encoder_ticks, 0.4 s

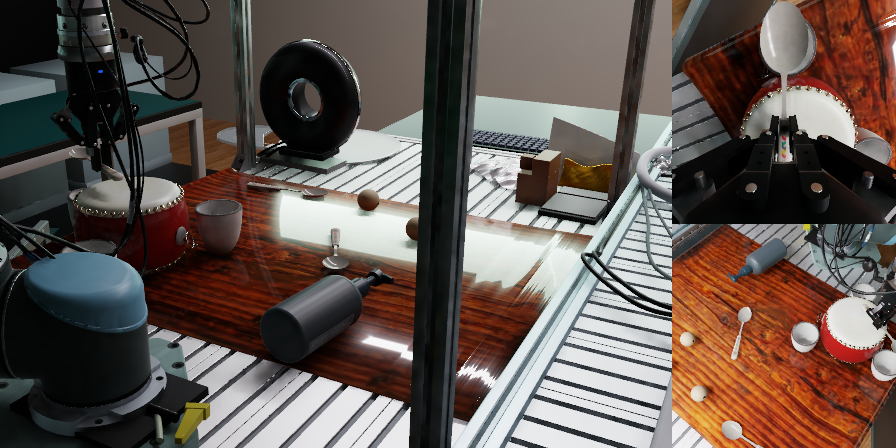R joints 28 -98 102 -95 -90 -37, 324 300 154, 0 0 -100, 92 -39 0, 12. Camera -516 -587 507, 81 45 -37, 49 -87 0
2371,937,3213,970,1028,1622,12

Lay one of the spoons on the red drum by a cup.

2372,937,3220,964,1028,1622,0
